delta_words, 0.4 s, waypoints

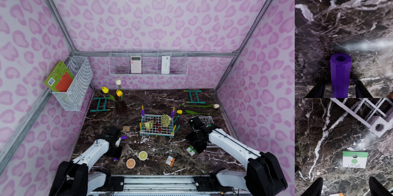R 274 817 279, -6 100 5, 60 8 -80, 67. L -215 871 238, 0 100 0, 99 0 -14, 44. Camera 886, -1 77 63, 100 1 0

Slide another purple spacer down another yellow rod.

R right 6 down 13 near 8 tipnear 2 cw 1 tipright 3 open 1 L right 0 open 1
